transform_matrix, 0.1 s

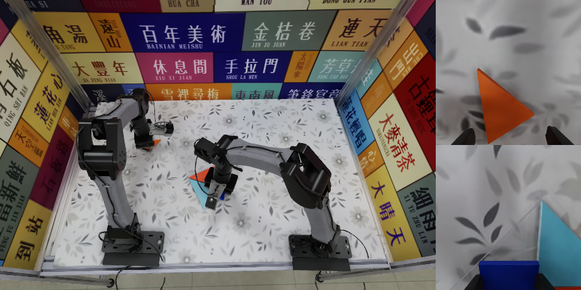R 171 29 42, -23 8 -97, 31 95 0, 47. L 376 319 35, 1 0 -100, -97 -23 -1, 64. Camera -141 35 906, 51 0 -86, 2 -100 1
right matrix: -0.922 0.309 -0.231 0.171 0.299 0.951 0.079 0.029 0.244 0.003 -0.970 0.042; gripper: 0.047
left matrix: 0.233 -0.972 0.008 0.376 -0.972 -0.233 0.001 0.319 0.001 -0.008 -1.000 0.035; gripper: 0.064

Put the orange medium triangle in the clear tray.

right matrix: -0.929 0.293 -0.225 0.171 0.284 0.956 0.074 0.028 0.237 0.005 -0.972 0.031; gripper: 0.041
left matrix: 0.231 -0.973 0.007 0.377 -0.973 -0.231 0.000 0.318 0.002 -0.007 -1.000 0.024
